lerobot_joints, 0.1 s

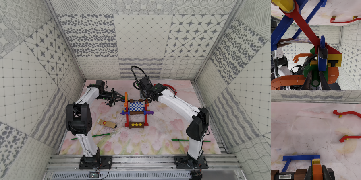R joints 44 110 108 -56 26 34, 396 -26 219, 64 2 -77, 3 -100 1, 18. L joints -1 108 85 -58 73 -101, 364 141 208, 2 -96 -27, 100 3 -2, 14. Camera -118 57 881, 64 -1 -77, 0 -100 0
{"right_j1.pos": 44.3, "right_j2.pos": 109.5, "right_j3.pos": 108.2, "right_j4.pos": -55.9, "right_j5.pos": 26.0, "right_j6.pos": 34.2, "right_grip.pos": 19, "left_j1.pos": -1.2, "left_j2.pos": 107.9, "left_j3.pos": 84.8, "left_j4.pos": -57.8, "left_j5.pos": 73.4, "left_j6.pos": -100.9, "left_grip.pos": 15}

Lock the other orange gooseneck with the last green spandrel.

{"right_j1.pos": 44.7, "right_j2.pos": 109.5, "right_j3.pos": 108.2, "right_j4.pos": -55.8, "right_j5.pos": 25.9, "right_j6.pos": 34.3, "right_grip.pos": 0, "left_j1.pos": -1.2, "left_j2.pos": 108.0, "left_j3.pos": 85.0, "left_j4.pos": -58.0, "left_j5.pos": 73.4, "left_j6.pos": -100.9, "left_grip.pos": 0}
